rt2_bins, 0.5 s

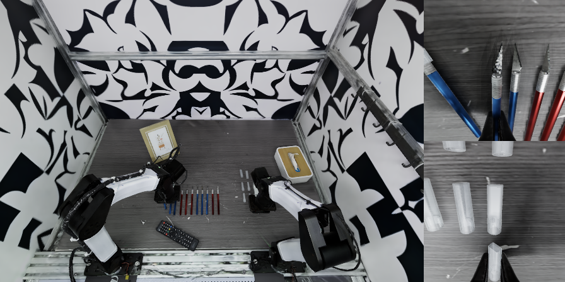R 193 -258 17, 2 1 -100, 0 -100 -1, 12. L 239 120 17, 5 -3 -100, 0 -100 3, 7. Camera -121 -45 885, 63 -2 -78, -2 -100 1

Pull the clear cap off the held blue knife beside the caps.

0 128 128 128 128 128 128 254 128 128 128 127 127 128 255
